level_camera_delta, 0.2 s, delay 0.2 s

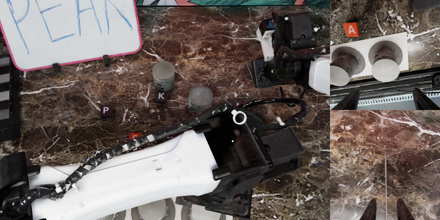R 228 648 453, -11 85 52, 98 0 20, 27. L 72 582 128, -1 100 0, 98 1 -22, 74. Camera 713, -2 88 48, 100 2 0

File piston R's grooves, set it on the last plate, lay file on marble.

R499478501503500501501 L497496496499500501501
